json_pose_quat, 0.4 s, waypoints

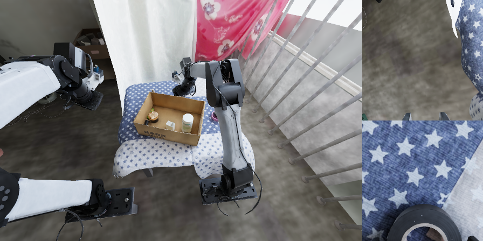R 529 -108 26, 32 19 -93, 50 -87 0, 77. L 329 282 192, 43 28 -86, -23 -89 -40, 27. Camera -65 -17 580, 59 -10 -80, -11 -99 4
{"right": {"position": [0.529, -0.108, 0.026], "rotation": [0.051, -0.949, -0.254, -0.180], "gripper": 0.077}, "left": {"position": [0.329, 0.282, 0.192], "rotation": [0.179, -0.951, 0.159, -0.195], "gripper": 0.027}}

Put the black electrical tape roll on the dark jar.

{"right": {"position": [0.530, -0.108, 0.026], "rotation": [0.049, -0.948, -0.255, -0.183], "gripper": 0.046}, "left": {"rotation": [0.179, -0.951, 0.160, -0.195]}}
